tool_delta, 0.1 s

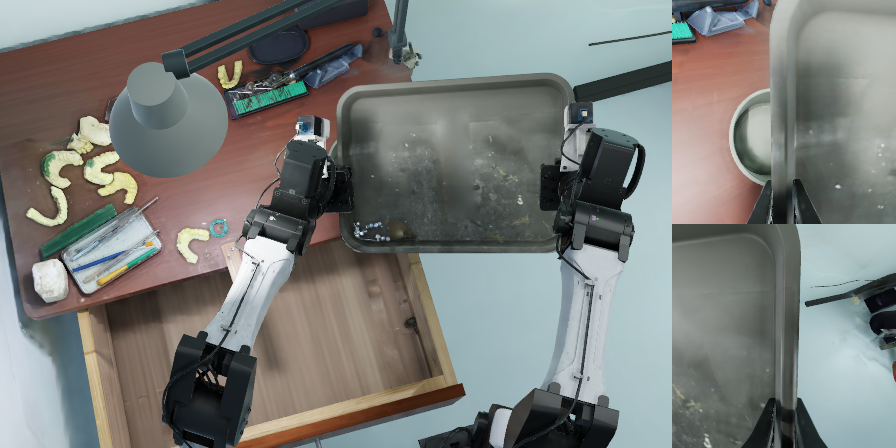R 339 1129 441, 12 77 63, 99 -12 -3, 15. L 9 1238 473, 41 69 60, 90 -42 -14, 15. Camera 1354, 0 95 30, 100 0 0

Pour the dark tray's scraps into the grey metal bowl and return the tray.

R514506505497500501486 L517504512493500500485
